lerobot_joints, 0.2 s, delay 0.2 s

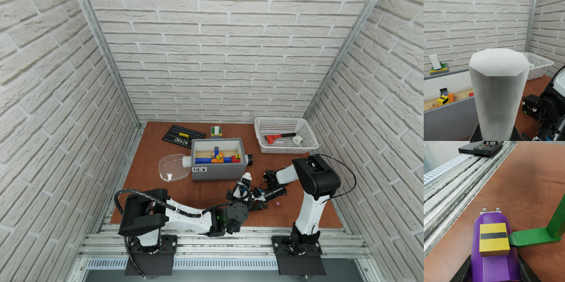R joints 12 111 39 -35 -65 -109, 167 -115 23, -31 86 -40, 94 34 0, 45. L joints -84 94 46 43 -63 -4, 189 -72 234, 93 -36 -4, -36 -93 -3, 20. Camera -140 71 865, 65 -1 -76, 0 -100 2
{"right_j1.pos": 12.2, "right_j2.pos": 111.1, "right_j3.pos": 38.6, "right_j4.pos": -34.7, "right_j5.pos": -65.4, "right_j6.pos": -109.4, "right_grip.pos": 47, "left_j1.pos": -84.3, "left_j2.pos": 94.2, "left_j3.pos": 45.7, "left_j4.pos": 42.9, "left_j5.pos": -63.2, "left_j6.pos": -3.6, "left_grip.pos": 21}

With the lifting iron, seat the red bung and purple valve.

{"right_j1.pos": 12.2, "right_j2.pos": 111.1, "right_j3.pos": 38.6, "right_j4.pos": -34.9, "right_j5.pos": -65.4, "right_j6.pos": -109.5, "right_grip.pos": 41, "left_j1.pos": -84.8, "left_j2.pos": 94.5, "left_j3.pos": 45.5, "left_j4.pos": 43.0, "left_j5.pos": -62.9, "left_j6.pos": -3.5, "left_grip.pos": 7}
